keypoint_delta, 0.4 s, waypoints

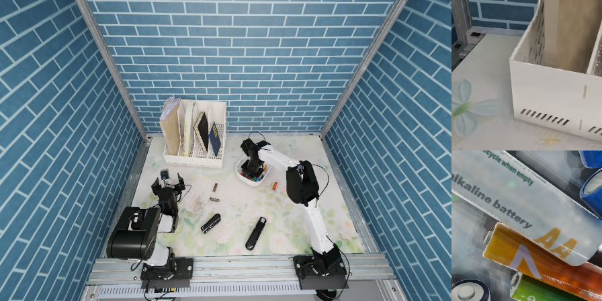R 134 871 528, -12 99 -2, 79 8 -61, 14. L -265 769 462, -29 18 94, 96 3 29, 91. Camera 895, 1 77 64, 100 -1 0

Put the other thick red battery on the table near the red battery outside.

R530404486509501496487499512 L500500500
